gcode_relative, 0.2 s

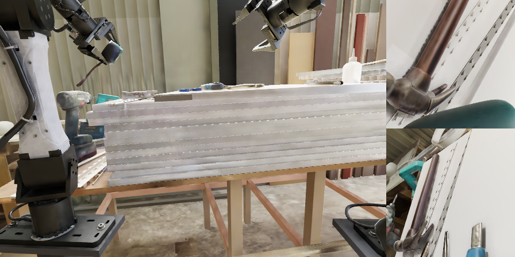R 345 -83 392, 72 65 -26, 29 -62 -73, 92. L 351 338 371, 70 -28 -65, 53 -41 74, 66. Camera -305 11 253, 97 12 -20, 11 -99 -5

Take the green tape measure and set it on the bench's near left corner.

T1 G91 G1 X1.5 Y-11.5 Z-5.2 A-3.5 B1.6 C-1.5 S91.8
T2 G91 G1 X-13.8 Y24.3 Z-2.0 A5.2 B1.0 C1.4 S25.4
